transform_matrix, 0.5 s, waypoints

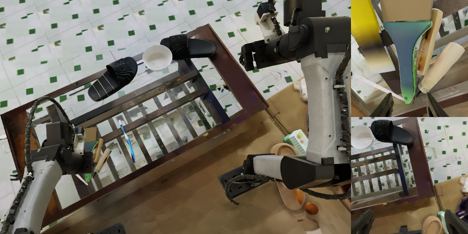R 270 -361 316, 46 -5 -89, -14 -99 -1, 93. L 255 223 58, 10 -3 -99, -35 -94 -1, 44. Camera 11 -1 860, 32 -14 -94, -40 -92 0
right matrix: 0.878 -0.139 0.458 0.270 -0.129 -0.990 -0.052 -0.361 0.461 -0.014 -0.887 0.316; gripper: 0.093
left matrix: 0.933 -0.346 0.101 0.255 -0.345 -0.938 -0.029 0.223 0.105 -0.008 -0.994 0.058; gripper: 0.044

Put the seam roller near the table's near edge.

right matrix: 0.845 -0.301 0.443 0.243 -0.274 -0.953 -0.127 -0.398 0.460 -0.014 -0.888 0.316
left matrix: 0.847 -0.528 0.060 0.259 -0.528 -0.849 -0.026 0.198 0.064 -0.010 -0.998 0.081; gripper: 0.045
